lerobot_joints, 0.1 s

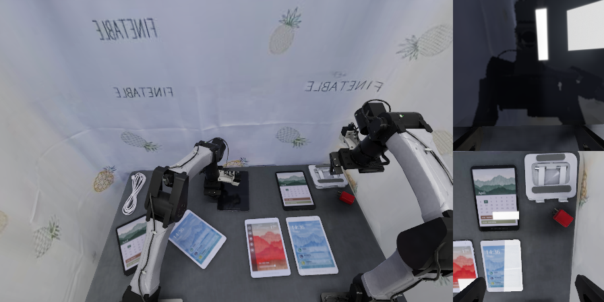R joints -3 94 103 -85 0 -3, 329 -325 248, 22 -1 -97, 0 -100 0, 91. L joints -23 139 117 -65 6 72, 432 110 14, -2 -9 -100, -100 9 1, 92. Camera -76 54 812, 67 0 -74, -3 -100 -3
{"right_j1.pos": -2.8, "right_j2.pos": 93.9, "right_j3.pos": 102.6, "right_j4.pos": -85.0, "right_j5.pos": 0.5, "right_j6.pos": -2.7, "right_grip.pos": 99, "left_j1.pos": -23.0, "left_j2.pos": 139.4, "left_j3.pos": 116.9, "left_j4.pos": -65.4, "left_j5.pos": 5.9, "left_j6.pos": 71.8, "left_grip.pos": 100}

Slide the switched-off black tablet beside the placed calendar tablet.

{"right_j1.pos": -2.8, "right_j2.pos": 93.9, "right_j3.pos": 102.6, "right_j4.pos": -85.0, "right_j5.pos": 0.5, "right_j6.pos": -2.7, "right_grip.pos": 100, "left_j1.pos": -24.6, "left_j2.pos": 140.5, "left_j3.pos": 118.3, "left_j4.pos": -65.6, "left_j5.pos": 5.9, "left_j6.pos": 69.8, "left_grip.pos": 100}
